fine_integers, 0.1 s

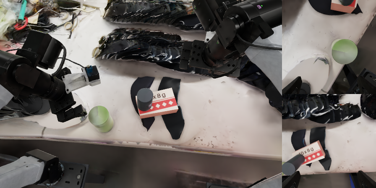R 319 -122 246, 28 5 -96, -5 -100 -6, 94. L 205 222 180, 18 -24 -96, -85 -52 -3, 92. Camera 6 -11 699, 42 9 -90, 14 -99 -3
31925,-12207,24554,-30523,832,-4401,9387,20477,22238,18000,26088,-14685,4128,9171

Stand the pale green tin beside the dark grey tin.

32594,-15857,25405,-30495,380,-4560,9450,20129,21480,17371,25943,-14680,4141,9252
